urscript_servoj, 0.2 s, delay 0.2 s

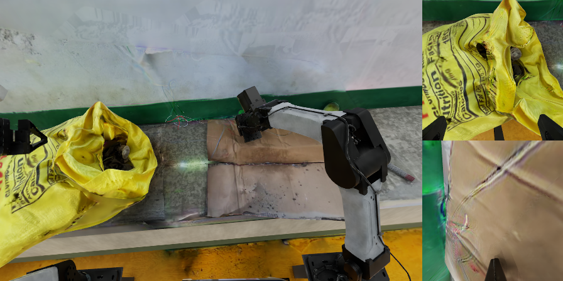R joints 25 129 93 -29 1 99, 474 -138 17, 39 18 -90, -87 -24 -42, 0. L joints 13 77 99 -84 7 10, 273 401 317, 48 -1 -88, 0 -100 1, 95. Camera 4 -2 692, 54 -2 -84, -6 -100 -2
servoj([0.4402, 2.2515, 1.6258, -0.5061, 0.0089, 1.7214]) # right
rq_move(255) # right
servoj([0.2248, 1.3359, 1.7218, -1.4734, 0.1184, 0.1824]) # left
rq_move(0) # left

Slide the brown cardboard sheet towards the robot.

servoj([0.4484, 2.2639, 1.6305, -0.4820, 0.0285, 1.7376]) # right
rq_move(254) # right
